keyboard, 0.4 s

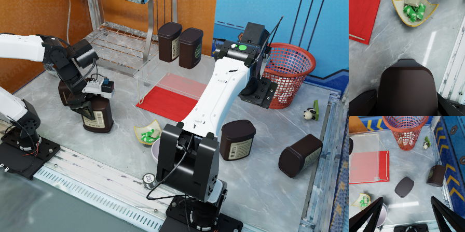R 198 552 669, 30 82 49, 85 0 -53, 94. L -260 721 804, 37 93 -5, -19 2 -98, 66. Camera 807, 0 68 73, 100 0 0

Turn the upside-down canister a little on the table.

R> d8 r8 s1 i2 q2 l3 L> a3 f8 s1 k1 j1 x41
